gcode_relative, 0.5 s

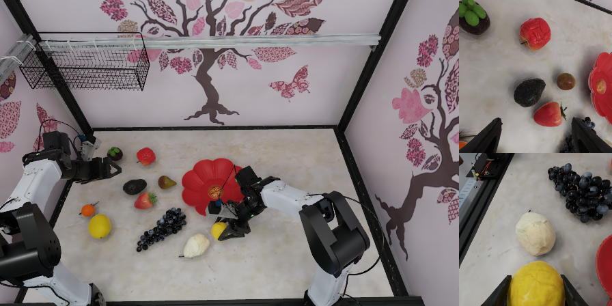R 226 -32 82, -26 71 -66, 96 22 -15, 51. L 406 337 157, 50 -38 -78, -8 -91 40, 73. Camera -124 -58 889, 64 -1 -77, -2 -100 0

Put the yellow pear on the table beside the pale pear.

T1 G91 G1 X-3.4 Y-1.9 Z-2.5 A-0.8 B-0.2 C0.5 S26.0
T2 G91 G1 X18.2 Y66.3 Z-22.9 A7.8 B-7.4 C-0.6 S73.5
